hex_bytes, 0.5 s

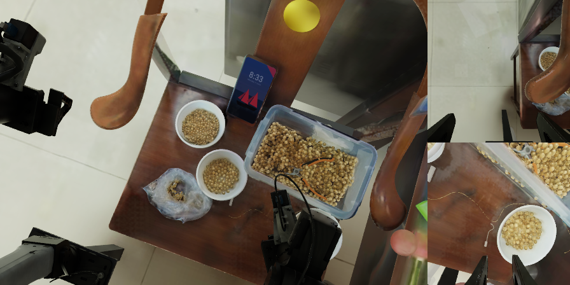R 154 763 -8, 17 94 29, 96 -22 18, 28. L -282 564 221, 16 87 46, 94 0 -34, 92. Camera 871, 0 97 24, 100 0 0

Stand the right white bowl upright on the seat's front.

7A37DC8227E97ED7F5B42800800800800800800000
